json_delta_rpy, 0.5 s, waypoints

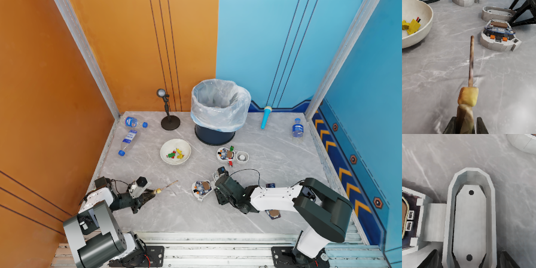R 264 -36 14, 57 23 -78, 39 -92 2, 60. L 217 273 68, 44 -72 -53, -84 -54 4, 19. Camera -123 51 882, 63 1 -77, 1 -100 -1

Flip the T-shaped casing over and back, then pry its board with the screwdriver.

{"right": {"position": {"x": -4.3, "y": -0.1, "z": 76.1}, "rotation": {"roll": -1.8, "pitch": 0.8, "yaw": 4.2}, "grip": 1.00}, "left": {"position": {"x": 26.6, "y": 43.1, "z": -43.7}, "rotation": {"roll": 4.4, "pitch": -2.5, "yaw": 6.9}, "grip": 0.00}}
